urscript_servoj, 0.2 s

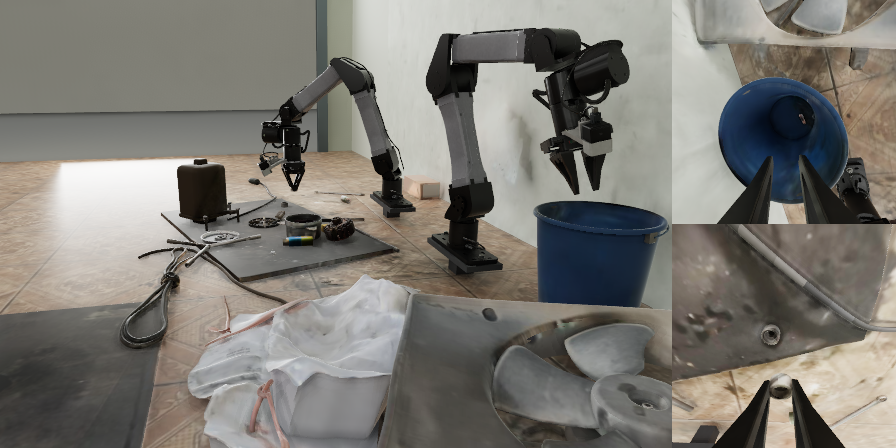R joints -35 110 74 -54 1 -38, 284 -438 64, 0 0 -100, 6 -100 0, 24. L joints 109 71 71 -68 0 37, -93 500 235, -13 33 -94, 94 -26 -22, 29. Camera 506 1255 410, -20 -94 -27, -98 21 0
servoj([-0.6027, 1.9128, 1.2845, -0.9373, 0.0095, -0.6648]) # right
rq_move(189) # right
servoj([1.9056, 1.2390, 1.2356, -1.1952, -0.0048, 0.6442]) # left
rq_move(174) # left

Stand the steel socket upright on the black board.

servoj([-0.4943, 1.9112, 1.3637, -1.0167, 0.0072, -0.2699]) # right
rq_move(255) # right
rq_move(171) # left
